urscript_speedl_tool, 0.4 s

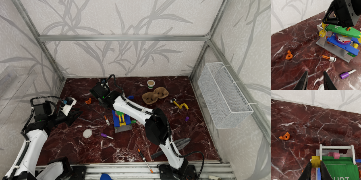R -174 697 517, -16 68 71, 97 -2 23, 17. L -325 690 403, 57 50 66, 76 0 -65, 28. Camera 892, 0 78 63, 100 0 0

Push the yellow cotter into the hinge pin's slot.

speedl(in_tool([-0.019, 0.001, 0.018, 0.01, 0.03, 0.03]), a=5) # right
rq_move(255) # right
speedl(in_tool([-0.001, 0.000, 0.001, 0.00, 0.00, -0.01]), a=5) # left
rq_move(180) # left
